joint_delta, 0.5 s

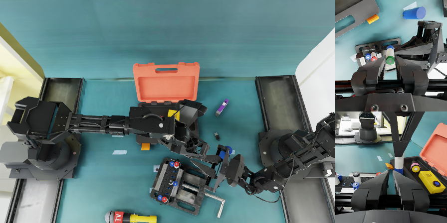R joints 34 6 56 64 -69 -31, -47 -86 150, 41 90 -13, 91 -40 10, 6. L joints -3 22 -21 0 71 -68, -28 -67 195, -2 -30 -95, -42 -86 28, 17. Camera -202 -7 873, 42 1 -91, 0 -100 -2

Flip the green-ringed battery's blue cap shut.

R488504501498500504501 L495502503497504500483
